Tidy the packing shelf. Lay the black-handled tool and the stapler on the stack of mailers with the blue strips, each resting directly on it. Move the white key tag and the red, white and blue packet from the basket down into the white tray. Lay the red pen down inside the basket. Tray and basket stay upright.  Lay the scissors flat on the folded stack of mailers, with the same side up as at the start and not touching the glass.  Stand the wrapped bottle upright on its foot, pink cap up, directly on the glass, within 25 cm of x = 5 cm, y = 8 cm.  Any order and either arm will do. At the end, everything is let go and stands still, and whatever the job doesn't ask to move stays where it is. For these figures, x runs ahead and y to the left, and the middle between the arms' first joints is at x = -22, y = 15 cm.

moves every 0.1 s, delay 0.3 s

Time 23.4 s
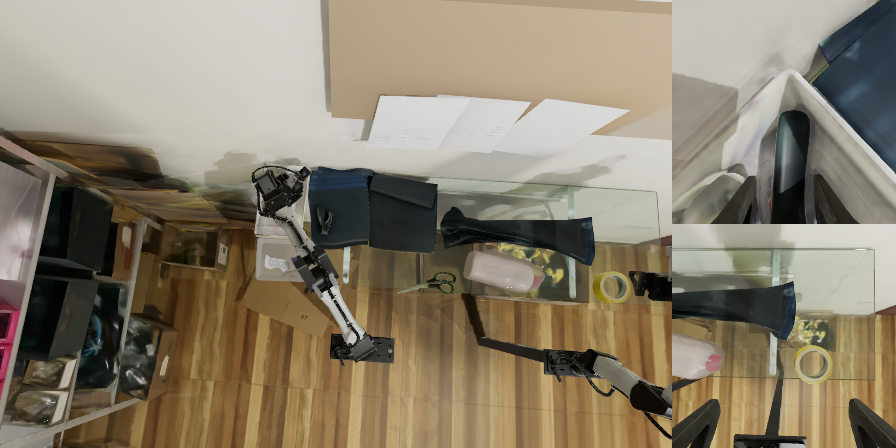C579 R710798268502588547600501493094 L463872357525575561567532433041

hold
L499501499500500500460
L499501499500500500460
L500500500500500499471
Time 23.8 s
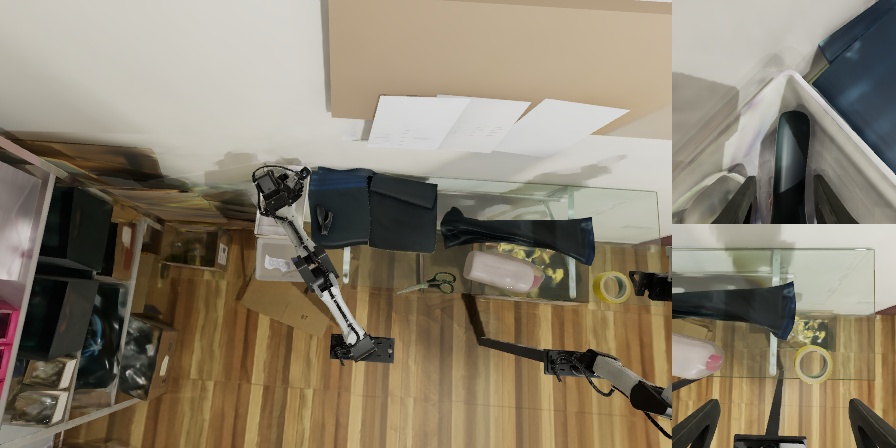C579 R710798268502588547600501493094 L464872357525575561567532433041

L500500500500500499471
L500500500500500499471
L500492499
L500483498
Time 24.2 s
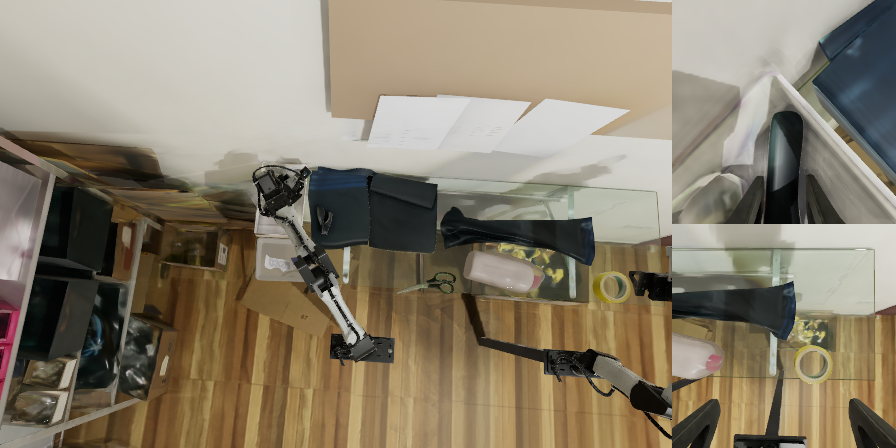C579 R710798268502588547600501493094 L463872357524576561567533433030

L500466493
L499448489
L497430482
L497415479504500501490
L495429483505500501490
L495451489504500500490
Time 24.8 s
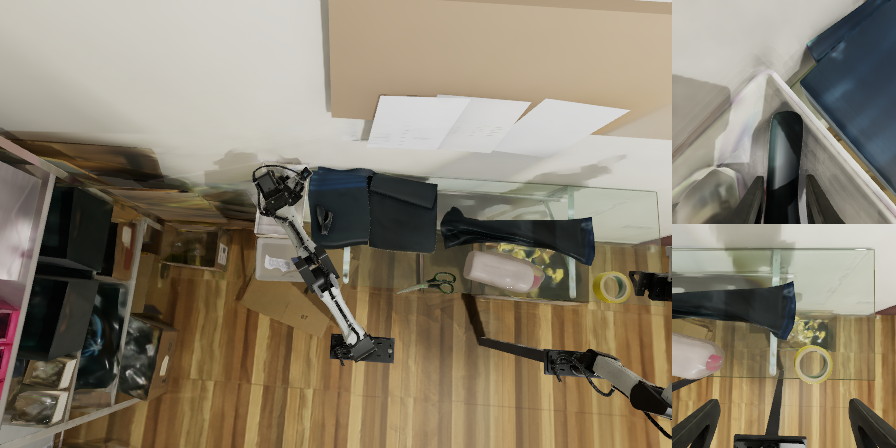C579 R710798268502588547600501493094 L465869355526578557567529431030

L497477494
L500492496
L500494497
L499493499
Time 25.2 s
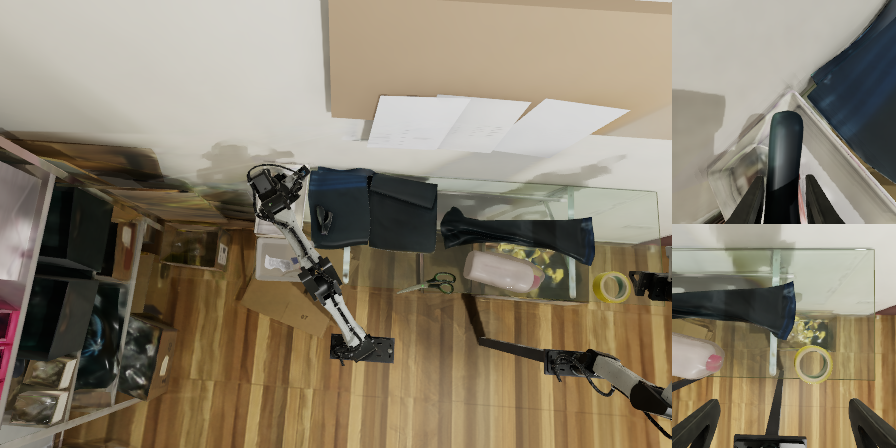C579 R710798268502588547600501493094 L463852351523576560566533433030

L498492500
L498494500
L500498500
hold
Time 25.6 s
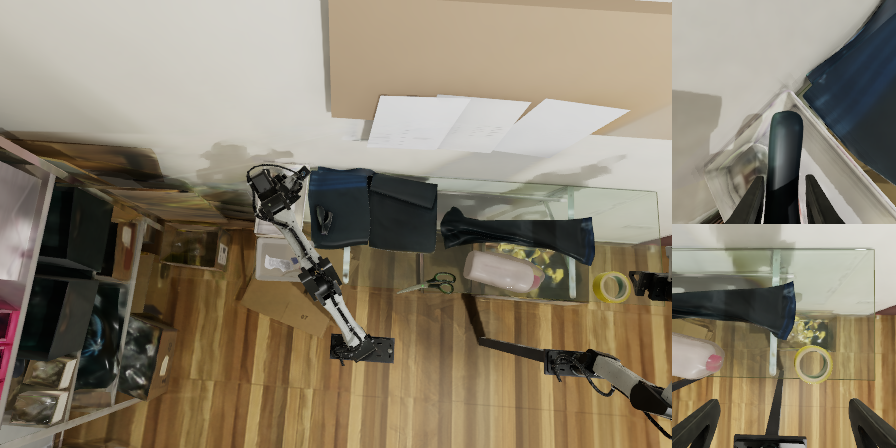C579 R710798268502588547600501493094 L464850350524577559566532432030

L502502500
L501502500
L501502500
L501502500
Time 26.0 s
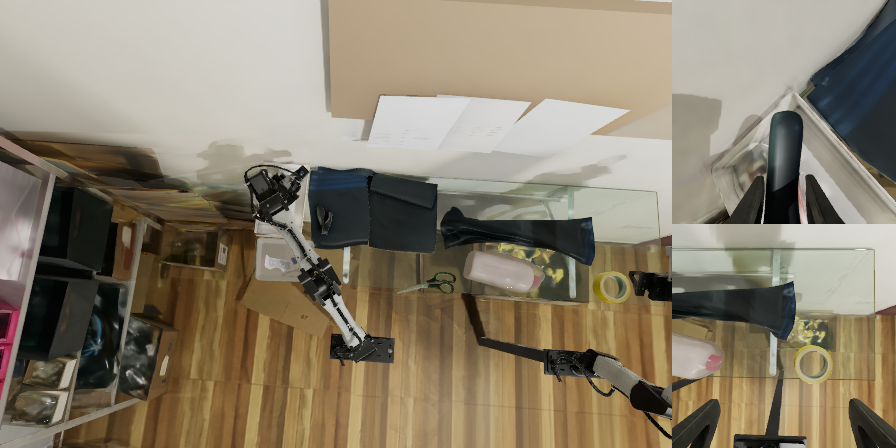C579 R710798268502588547600501493094 L463849350525575561567532433030

L501502500
L501502500
L500502500
L501502500
L515502499500494500490
L530502497500489500490
L535497497501485502490
L536476510506483506490
L530466516510480508490
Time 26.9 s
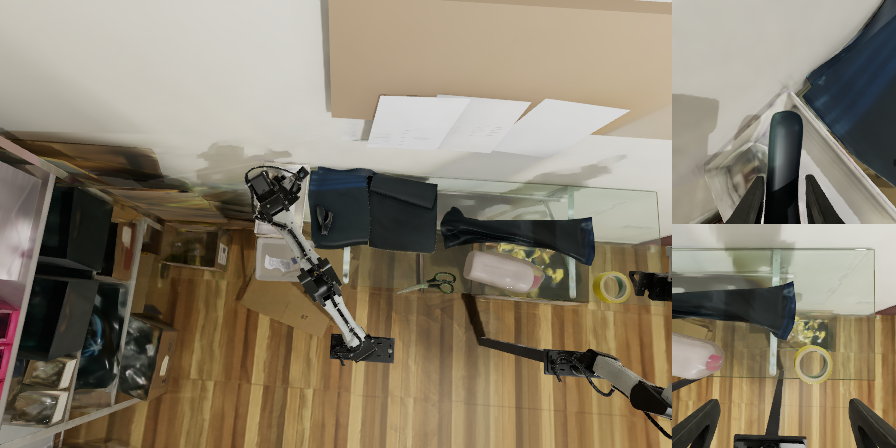C579 R710798268502588547600501493094 L464850350525576560567531433030

L523469514510478507490
L523477510508476506490
L524482508507475506490
L523483507507476505490
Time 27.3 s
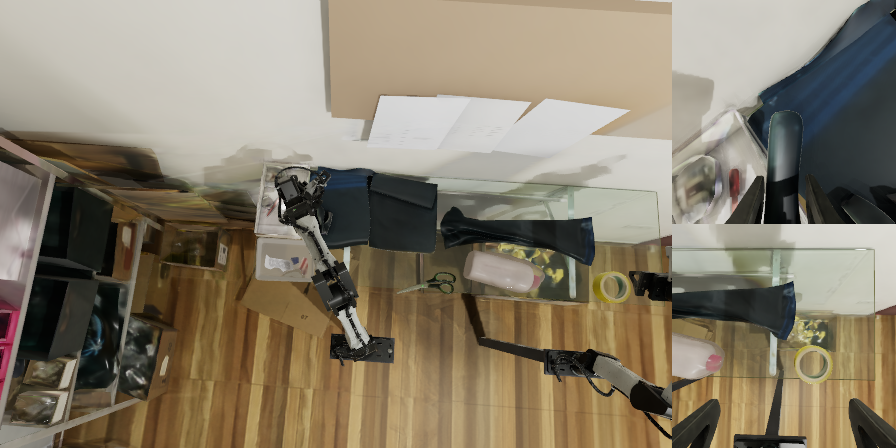C579 R710798268502588547600501493094 L482854345520579557575525439030

L525480508508475505490
L524477508509474505490
L522477507509475505490
L523477506509474505490
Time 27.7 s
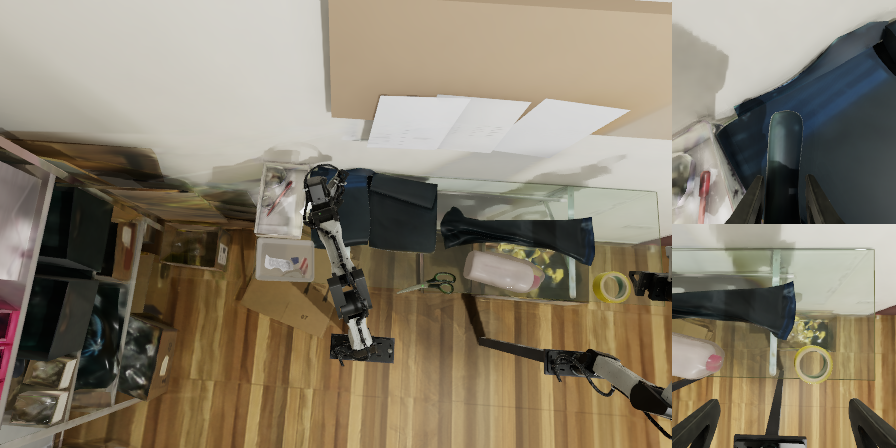C579 R710798268502588547600501493094 L495855344509581558583526451030

L524479504509472505490
L518480503509474504490
L515492503509477504490
L508501503509479504490
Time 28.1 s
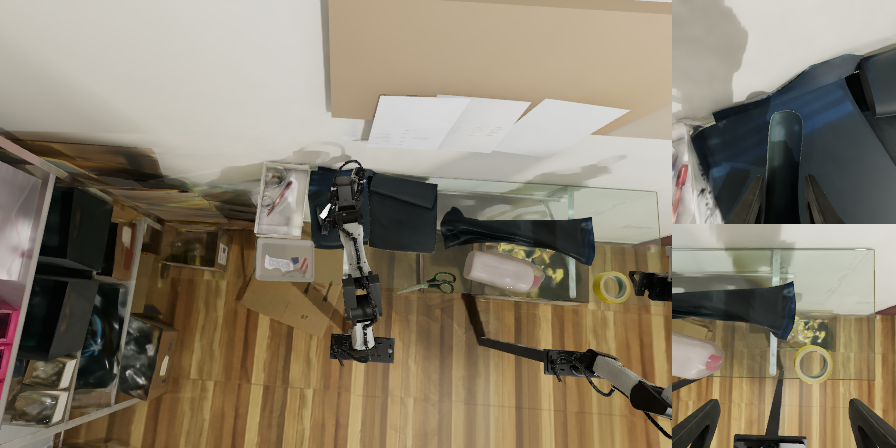C579 R710798268502588547600501493094 L507854343499581558589528463030

L502503503509482504490
L495506505509486503490
L492508508509489503490
L490511508508491503490
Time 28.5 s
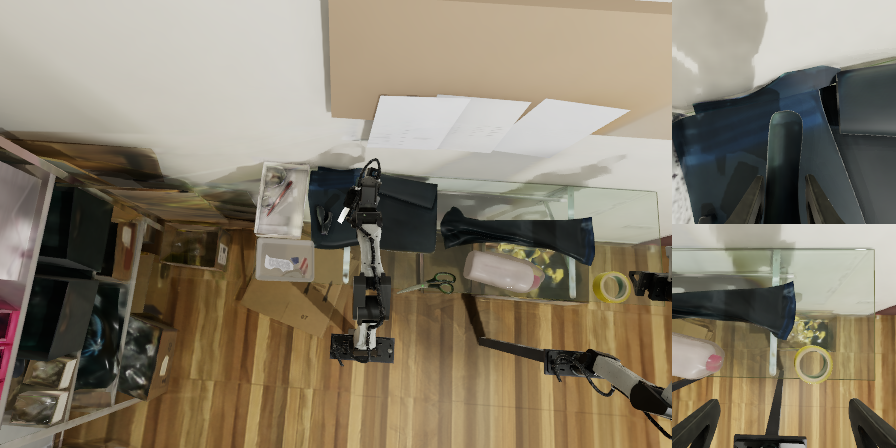C579 R710798268502588547600501493094 L518857342488581557593530478030

L491513508507492503490
L492514508506493503490
L492514507505494503490
L493513507505494503490
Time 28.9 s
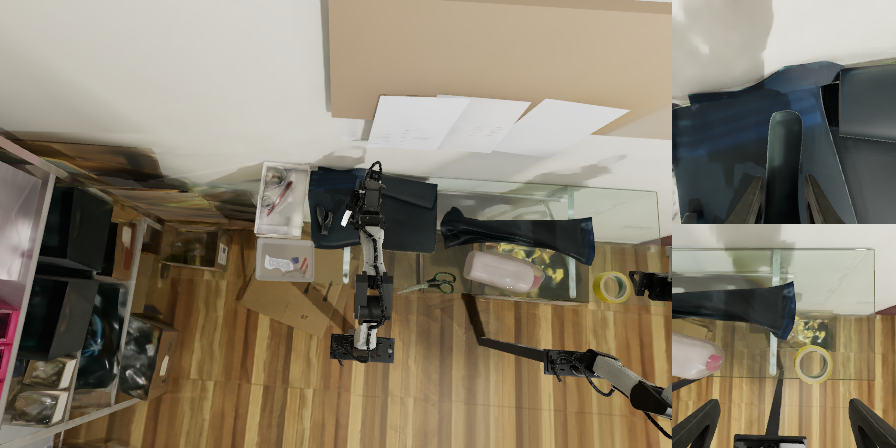C579 R710798268502588547600501493094 L518859341484580558594530483030

L493512506505494504490
L493512506505494504490
L493512505505494503490
L493508506505495503490
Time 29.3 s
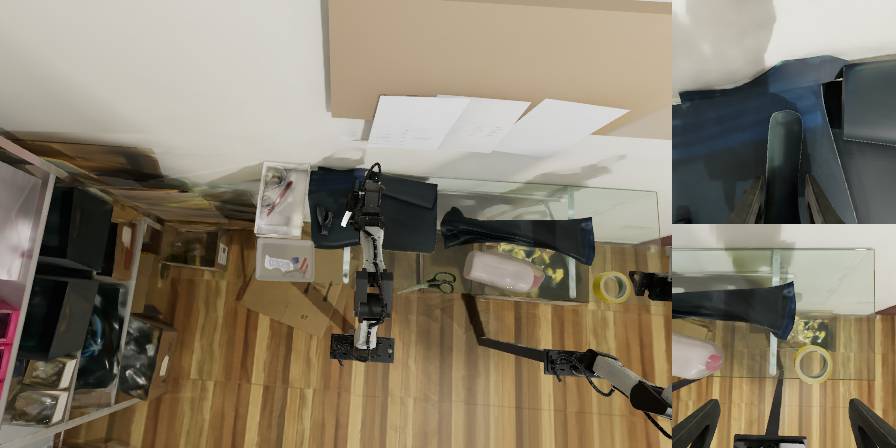C579 R710798268502588547600501493094 L518863342484579559594530484030

L494505506504495503490
L494503506504495503490
L494503506504495503490
L494503506504495503490
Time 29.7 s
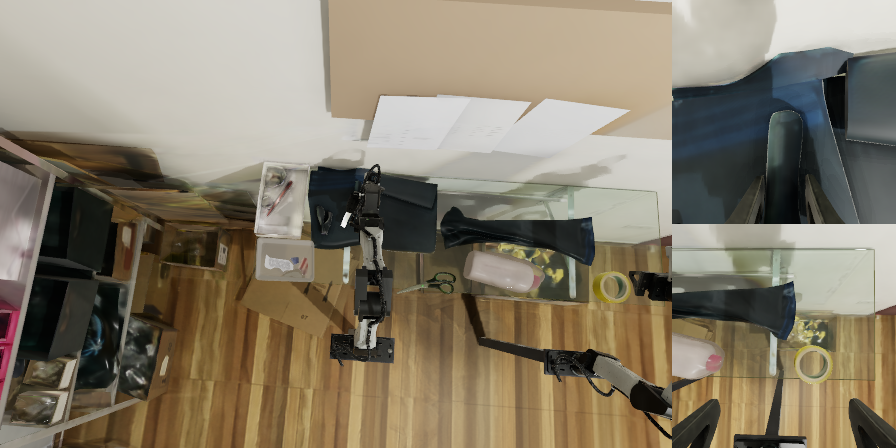C579 R710798268502588547600501493094 L518865342484579559594531485030

L494503506504495503490
L495503505504496503490
L496501503503497502490
L498500501502498501490
hold
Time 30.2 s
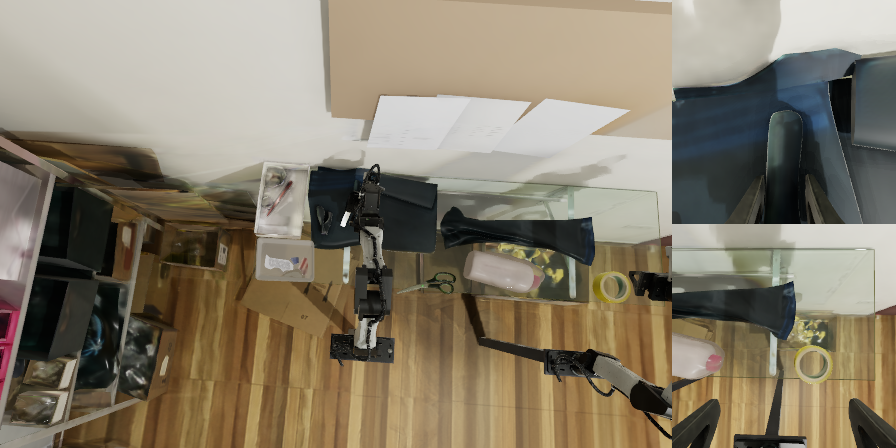C579 R710798268502588547600501493094 L517866343481578560594532488030

hold
hold
hold
L501501499499500500524
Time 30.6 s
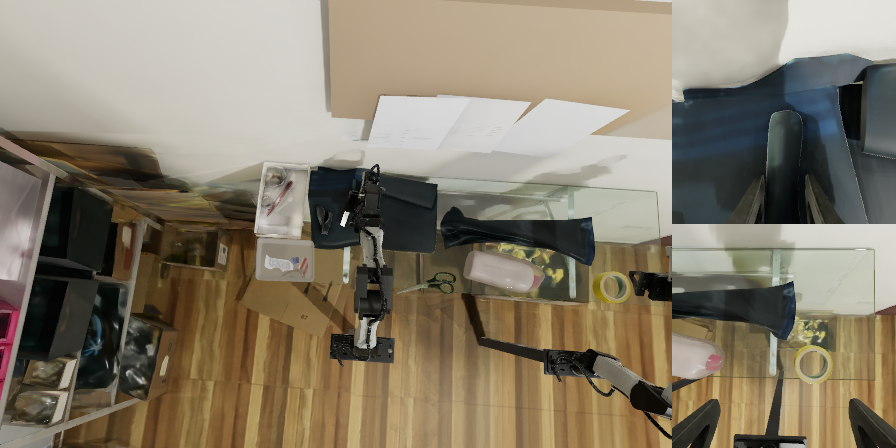C579 R710798268502588547600501493094 L516866343479576562594534491030

L501501499499500500524
L500501499499500500520
hold
hold
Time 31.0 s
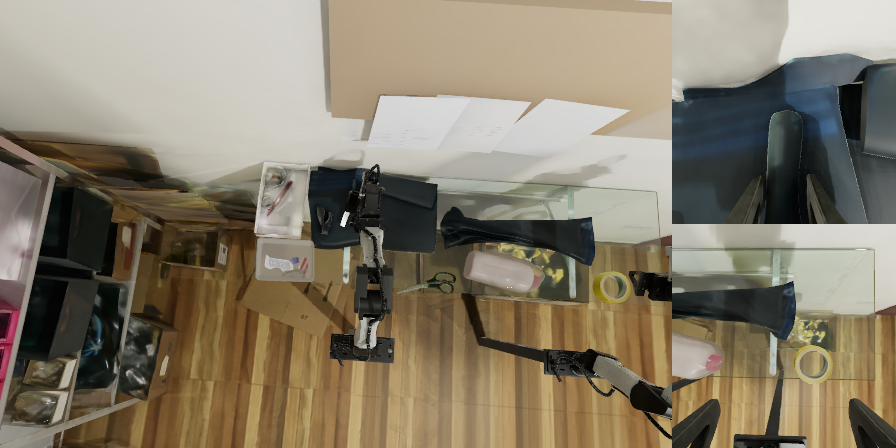C579 R710798268502588547600501493094 L516866343479576562594534491042

hold
L500491500
L500481499
L500460499
L500438500
L494421496
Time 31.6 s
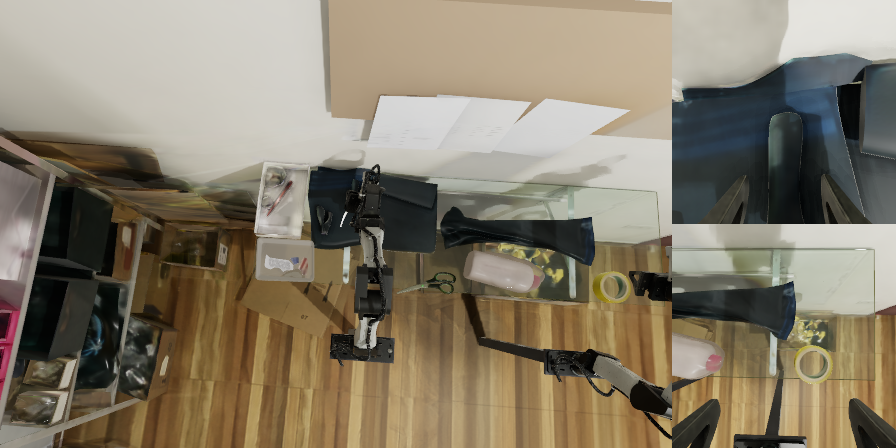C579 R710798268502588547600501493094 L516866343479576561594534491052

L494429495504499500500
L489430488503499499500
L484452482500491496500
L478465479498484494500
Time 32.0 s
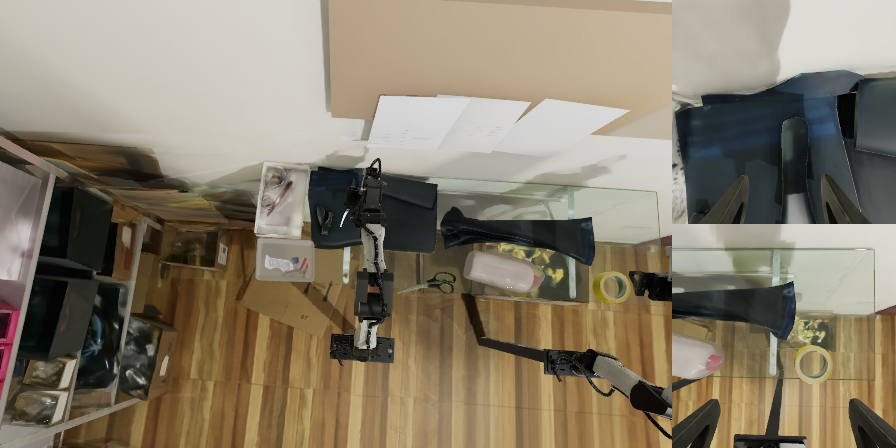C579 R710798268502588547600501493094 L516856344479577560594534490052

L471473473499478491500
L465477468500475491500
L461476465501473490500
L460477463501472490500
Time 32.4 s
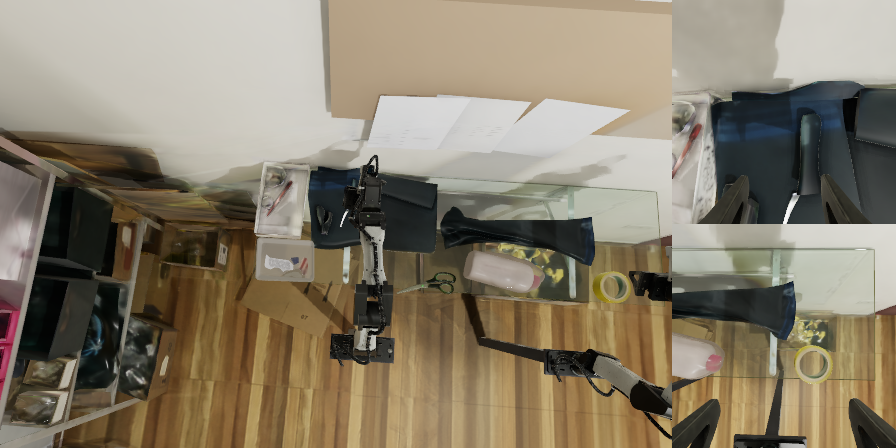C579 R710798268502588547600501493094 L513847340476579557595531497052

L461483459500472490500
L463489457498473490500
L464491456498473490500
L465490456498473490500
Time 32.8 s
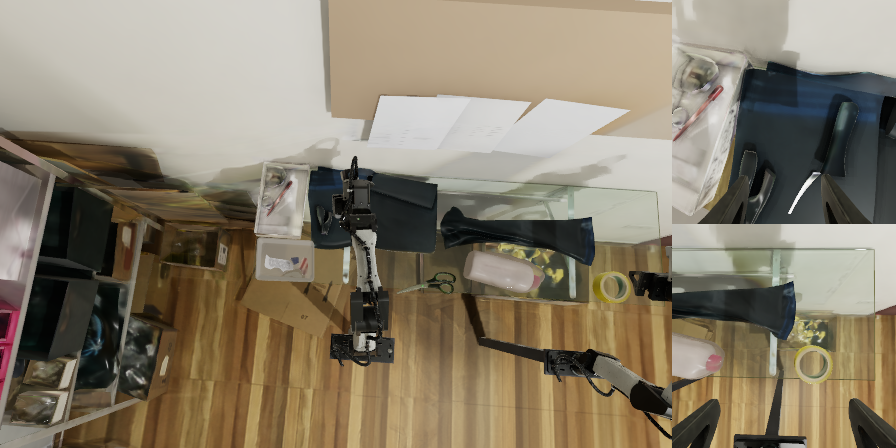C579 R710798268502588547600501493094 L502844333470581550595521522052

L465490456498473490500
L466490456498473490500
L468490456498473490505
L469489456498474490505
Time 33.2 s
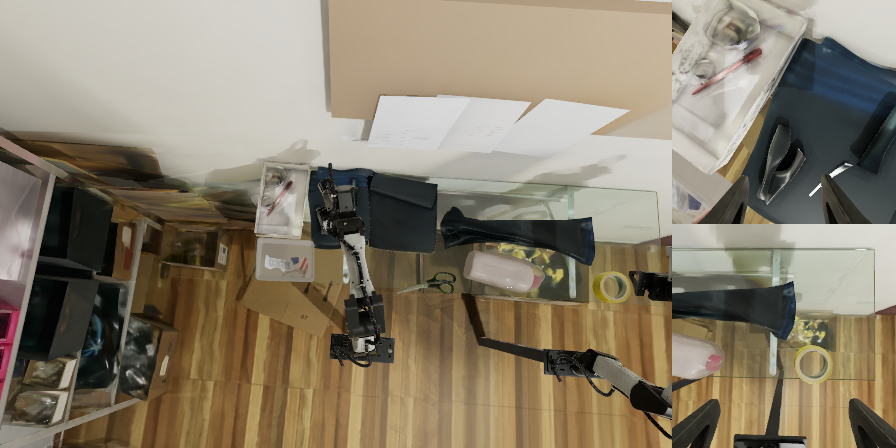C579 R710798268502588547600501493094 L491845324466586539588513546052

L471487458499474489500
L471485459500474489500
L472482461501475489500
L473481464501475489500
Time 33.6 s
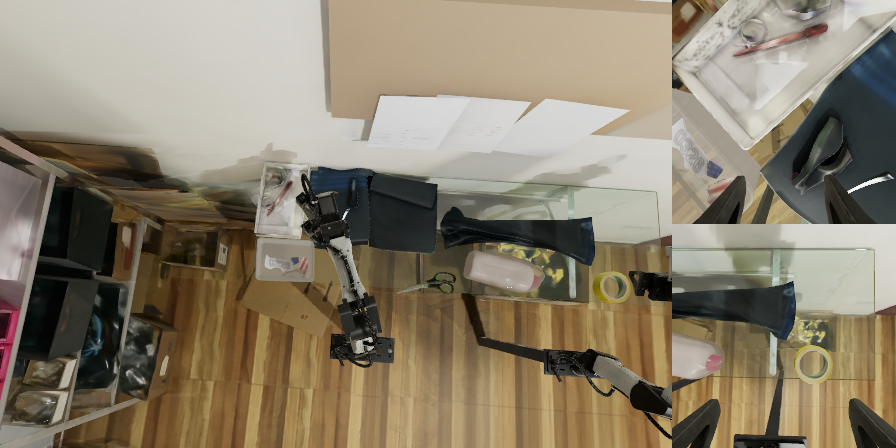C579 R710798268502588547600501493094 L479847313464590526572509568056

L473482465501475488500
L475486464500475488500
L478491465499477488500
L483497468497480488500
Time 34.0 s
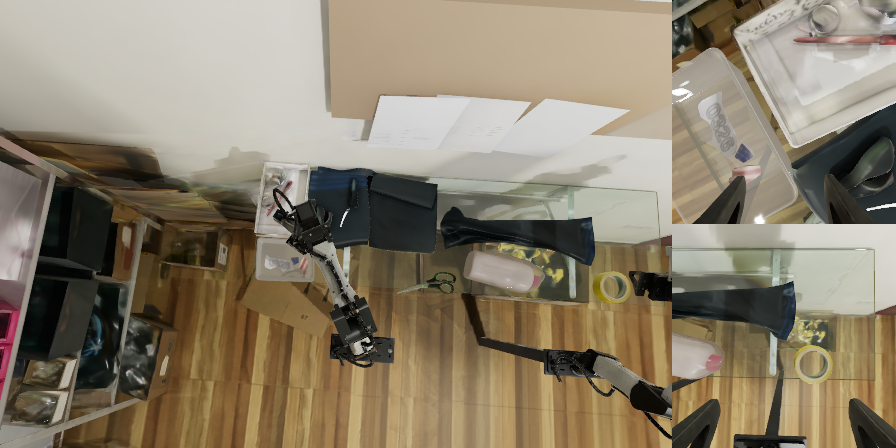C579 R710798268502588547600501493094 L467846303467593515552504586056

L488500472497483488500
L496499480497489490500
L498497482498491491500
L499496484498492492500
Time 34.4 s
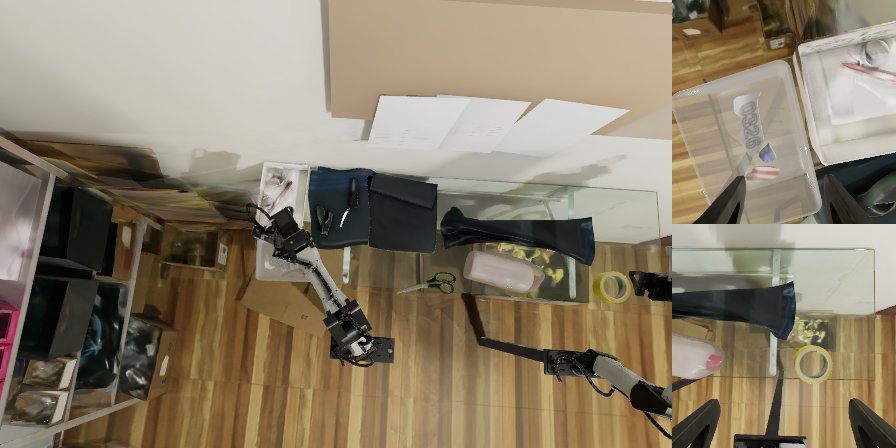C579 R710798268502588547600501493094 L458843296470595510532500595056

L497496484498492493500
L497496485498493493500
L498496486498494493500
L499496486498494493500
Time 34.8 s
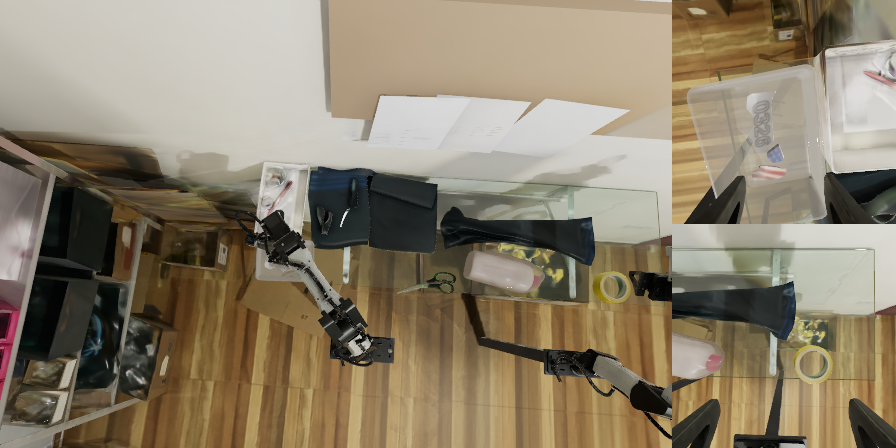C579 R710798268502588547600501493094 L454844291474596506520499598056

L499496486498494494500
L499496486498494494500
L501496488499496494500
L503495490499497495500
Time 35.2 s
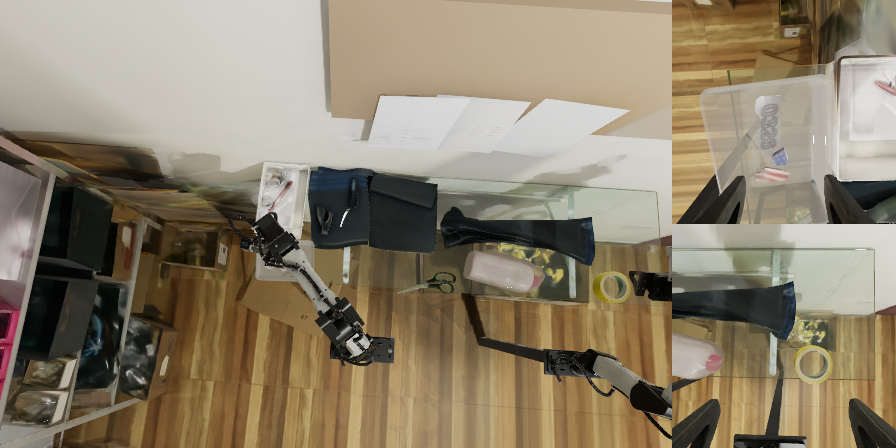C579 R710798268502588547600501493094 L452844289476597504514499599056

L505495492499499495500
L506495493499499495500
L506495493499499495500
L505495493499499496500
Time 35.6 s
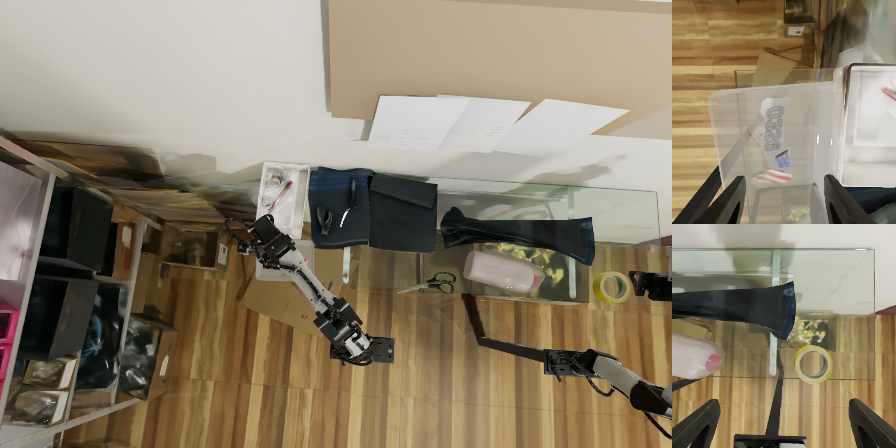C579 R710798268502588547600501493094 L450845288477597503510499599056

L504496493498499496500
L504498494498500497500
L503499497
L502501498
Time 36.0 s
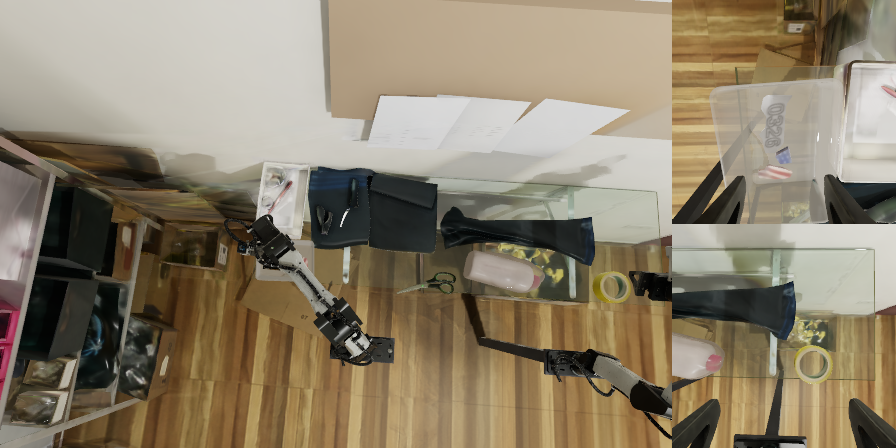C579 R710798268502588547600501493094 L451844287480598503510499600056

hold
hold
hold
hold
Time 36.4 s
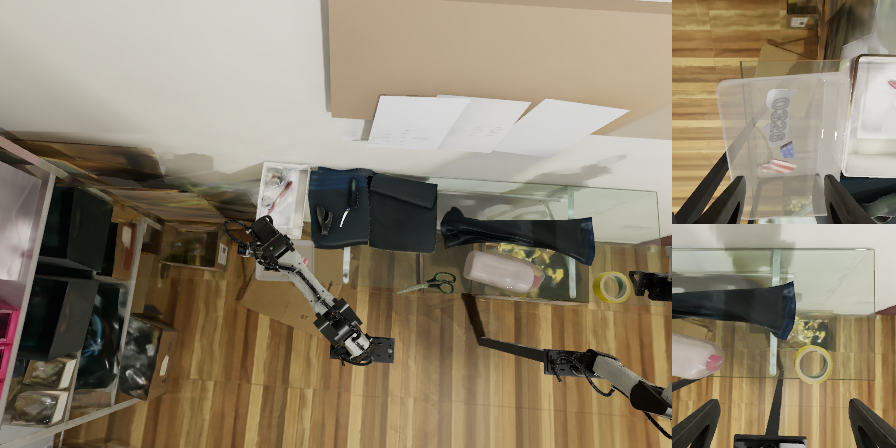C579 R710798268502588547600501493094 L452843286482598501509500600056

L495515498500499494500
L491529496500498488500
L490533495499498486500
L494537497500499487500
L499536500501501489500
L501536502502502491500
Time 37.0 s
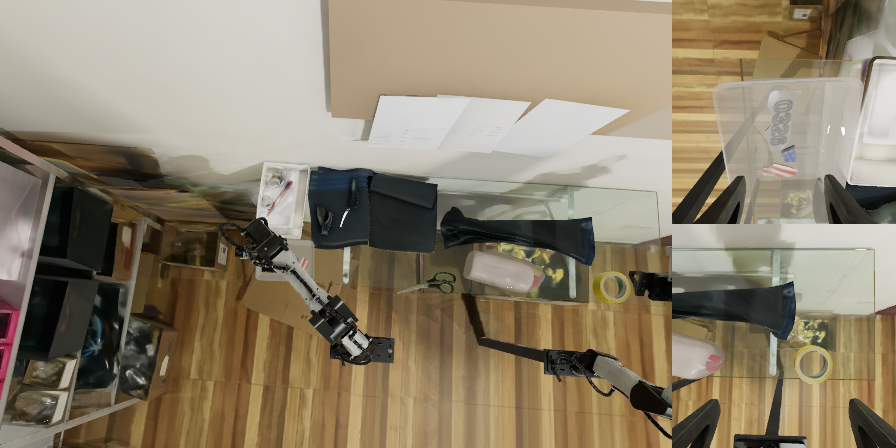C579 R710798268502588547600501493094 L449849285489599500506501600056

L500529503502502495500
L501530502502502497500
L502528503502503499500
L501529502502503500500
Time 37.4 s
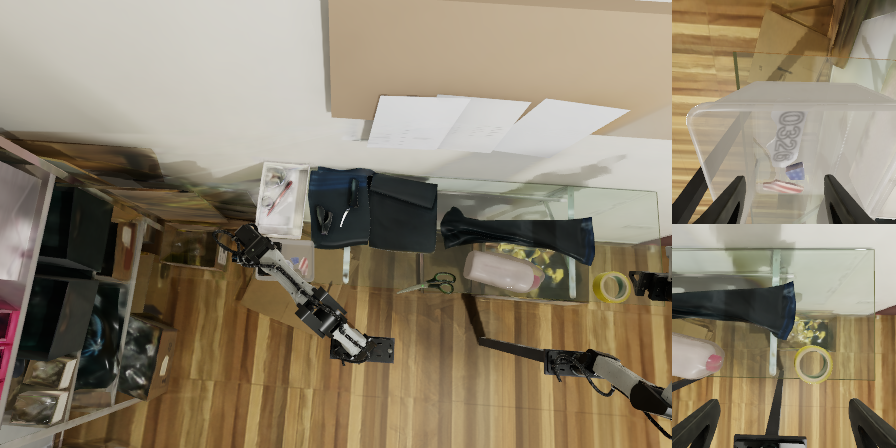C579 R710798268502588547600501493094 L448859283500600498503502600056

L500527502
L500524502
L500520502
L500518502
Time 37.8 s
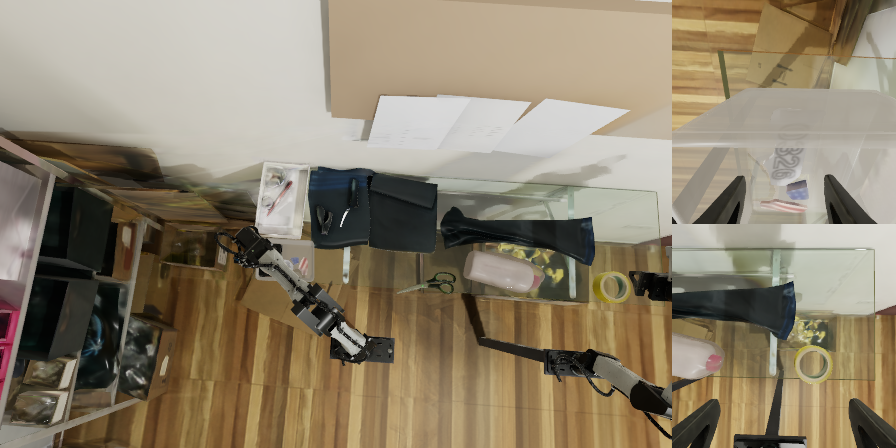C579 R710798268502588547600501493094 L448866283502600498504502600056

L501517501
L502518501
L502518500
L503516500
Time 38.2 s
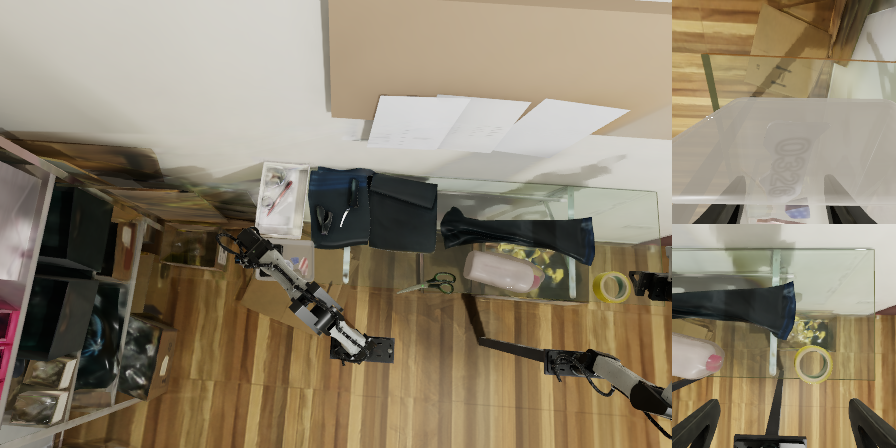C579 R710798268502588547600501493094 L448870283501600499504501600056

L503512499
L503509499
L503508500
L503508499
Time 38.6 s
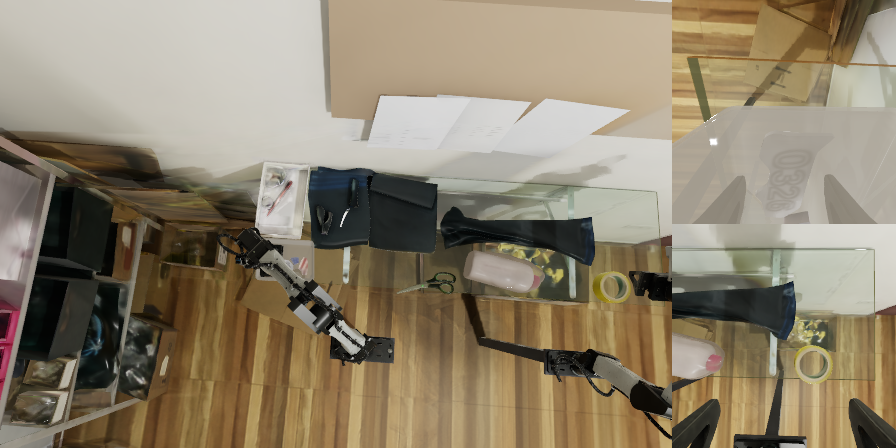C579 R710798268502588547600501493094 L448873283501600499504501600056

L503508499
L503507499
L501504500
L500502501
